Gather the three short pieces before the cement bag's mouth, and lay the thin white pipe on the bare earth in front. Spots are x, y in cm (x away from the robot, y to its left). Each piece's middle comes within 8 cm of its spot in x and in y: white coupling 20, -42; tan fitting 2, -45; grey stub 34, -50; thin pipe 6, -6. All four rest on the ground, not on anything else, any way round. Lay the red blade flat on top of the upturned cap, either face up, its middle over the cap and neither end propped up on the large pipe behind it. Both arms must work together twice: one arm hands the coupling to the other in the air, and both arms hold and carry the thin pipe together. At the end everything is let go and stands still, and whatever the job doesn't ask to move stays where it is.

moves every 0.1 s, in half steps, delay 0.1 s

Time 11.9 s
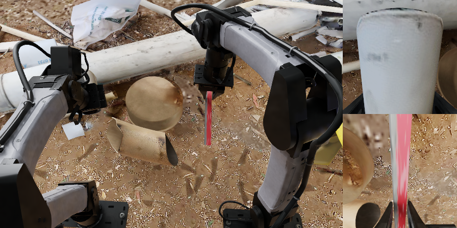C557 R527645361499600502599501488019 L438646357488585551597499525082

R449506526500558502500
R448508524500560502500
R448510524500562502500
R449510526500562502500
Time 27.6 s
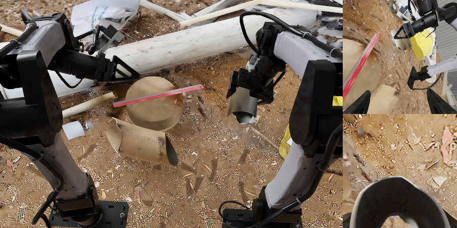C557 R557658365485599504596516478081 L477623359592538500532422447078

R556568494490508467490 L458534501529522521494
R540566493491506477490 L458530499533522522494
R525546493494504485490 L466522500524516517500
R515536494495504491490 L471524493522516518500
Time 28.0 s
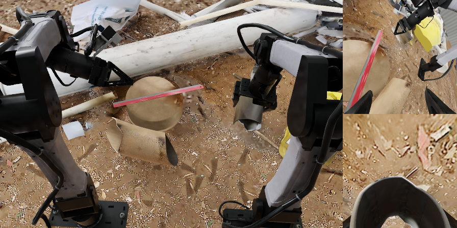C557 R562666365496600502597505476081 L474625359589545497532432434072

R512528497497504492490 L474524487522518520500
R510528499497504494490 L470526487525518521495
R510530497495502494490 L464524488527518523495
R508526497495502494490 L469520490518514518500
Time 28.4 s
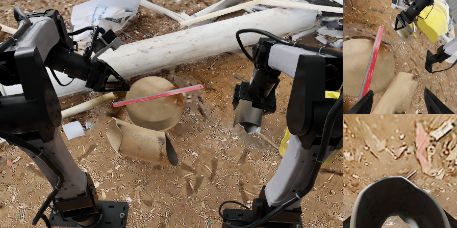C557 R563669364497600502597503475081 L472627358586551495530442424069

R510520497495502494514 L467520490516512518500
R510518497495502494513 L469520492514512517500
R508516497495502494510 L467518494514512517500
R508512499495502494500 L467516494514512517495
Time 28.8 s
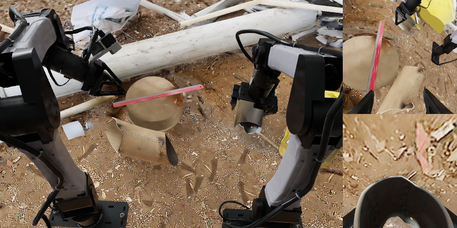C557 R563669364497600502597503475091 L469629357582556494528451417068

R506508503495502494500 L467516496514512518495
R505504507495502494500 L465514496516512518500
R505504509497502494500 L470510497512508515500
R506502513 L476506499509504511500
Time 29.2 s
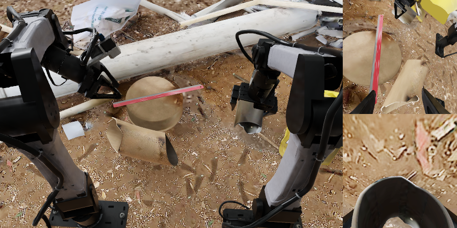C557 R563670364497600501597503475091 L466631356579561493525458413063

R506500513 L480504500505502509500
R505500511 L482502500503500508500
R505500511 L484502500503500508500
R505500511 L484502502503500506500
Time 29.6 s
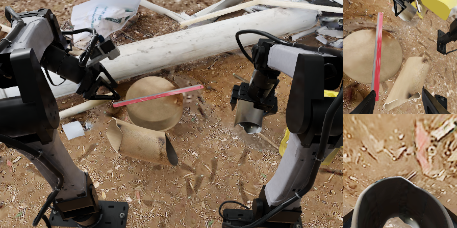C557 R563670364497600501597503475091 L466631356578562493524460412063

R505500511 L484502502503498506500
R505500511 L484502502503498506500
R505500511 L484502502503498506500
R505500511 L484502502503498506500
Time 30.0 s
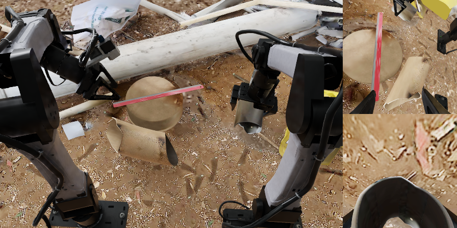C557 R563670365498600501597503474091 L466631356578563493523460411063

R503502510 L484502502503498506500
R502502504 L484502502501498506500
L484500500501498506500
L484502502503498506500
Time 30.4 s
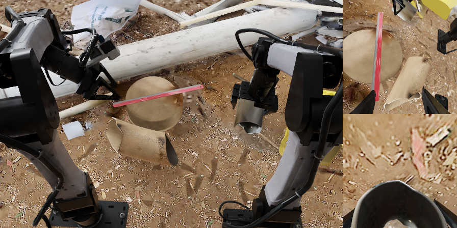C557 R564670366499600501596501474091 L466631356578563493524460411063

L484502502503498506500
R500474502 L476506499507504511500
R502448502 L468510498512510517500
R510424513504504498500 L461512496516514518495
R517412522509508495500 L457512497516516520495
